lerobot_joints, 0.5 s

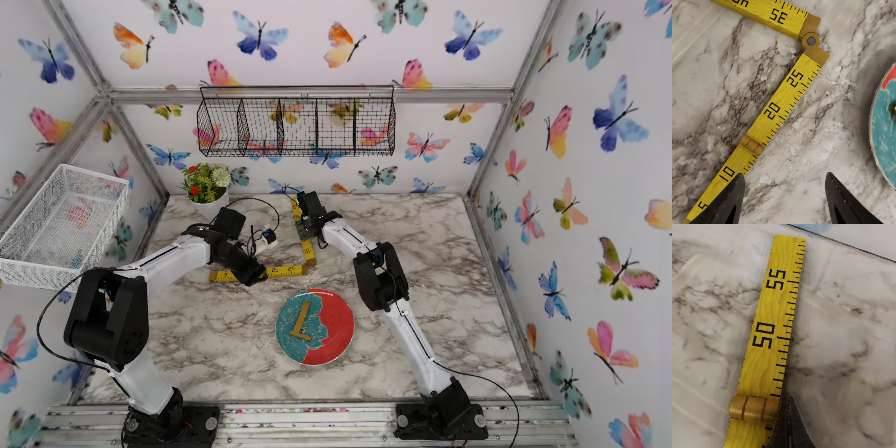R joints 32 156 134 -27 6 5, 580 23 16, 60 25 -76, 40 -92 1, 0. L joints -18 101 70 -38 14 29, 363 151 89, 25 -32 -91, -76 -65 2, 63. Camera -121 -63 884, 63 -1 -77, -1 -100 0
{"right_j1.pos": 31.5, "right_j2.pos": 155.9, "right_j3.pos": 134.0, "right_j4.pos": -26.9, "right_j5.pos": 5.7, "right_j6.pos": 4.6, "right_grip.pos": 0, "left_j1.pos": -17.6, "left_j2.pos": 101.4, "left_j3.pos": 69.9, "left_j4.pos": -37.9, "left_j5.pos": 13.9, "left_j6.pos": 29.1, "left_grip.pos": 67}

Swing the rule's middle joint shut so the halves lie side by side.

{"right_j1.pos": 31.7, "right_j2.pos": 157.7, "right_j3.pos": 135.7, "right_j4.pos": -26.7, "right_j5.pos": 4.0, "right_j6.pos": 3.5, "right_grip.pos": 0, "left_j1.pos": -17.6, "left_j2.pos": 101.4, "left_j3.pos": 69.9, "left_j4.pos": -37.9, "left_j5.pos": 13.9, "left_j6.pos": 29.1, "left_grip.pos": 67}
